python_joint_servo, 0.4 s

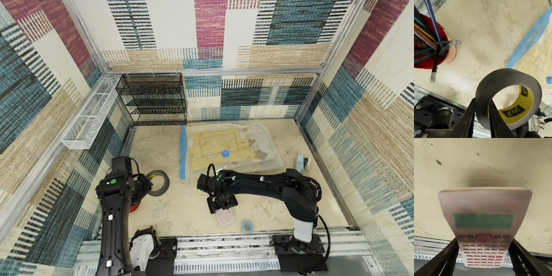R joints 65 110 79 -61 0 48, 148 5 53, -3 -4 -100, 28 -96 3, 76. L joints 15 52 56 -73 10 -30, 187 321 185, 38 -8 -92, 62 -72 31, 21. Camera -122 65 874, 64 0 -77, -3 -100 -2
right.servo_j([1.128, 1.914, 1.375, -1.067, 0.008, 0.838])
right.gripper.move(0.076)
left.servo_j([0.254, 0.910, 0.976, -1.269, 0.180, -0.528])
left.gripper.move(0.021)

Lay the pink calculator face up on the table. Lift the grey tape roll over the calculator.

right.servo_j([1.084, 1.949, 1.386, -1.014, 0.006, 0.978])
right.gripper.move(0.069)
left.servo_j([-0.029, 0.995, 0.932, -1.100, 0.092, -0.765])
left.gripper.move(0.016)
